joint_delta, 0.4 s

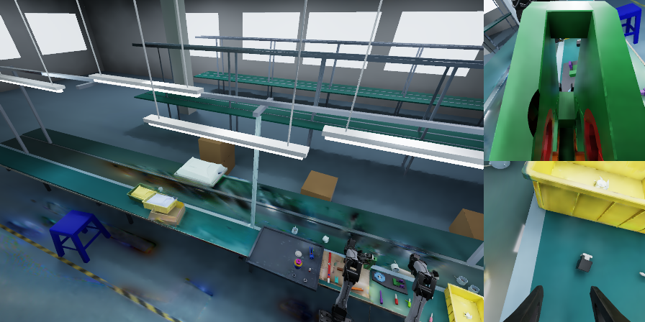R joints -15 130 106 -59 44 71, 418 -425 85, -10 -68 -73, -99 1 12, 53. L joints -9 115 85 -28 63 74, 424 -20 166, 9 -91 -40, -95 4 -31, 27. Camera -861 589 1754, 80 25 -54, 30 -95 0

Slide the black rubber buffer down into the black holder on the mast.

R518563491444594727501 L500500500500500500473
